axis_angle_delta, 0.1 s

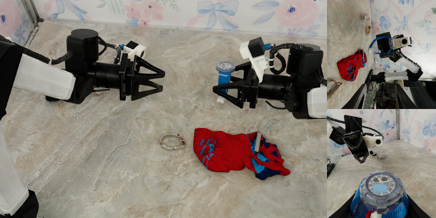R 371 -92 149, 23 95 -19, 94 -26 -20, 64. L 339 62 165, 6 -99 -9, 0 -9 100, 46. Camera -121 -3 674, 60 7 -80, 11 -99 0

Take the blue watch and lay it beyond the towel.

right position: 1.2 -4.7 -3.2; rotation: -0.74 0.60 -0.29 23.5; gripper: 5.7
left position: -1.6 -0.6 -1.6; rotation: 0.86 -0.50 -0.14 13.9; gripper: 4.7
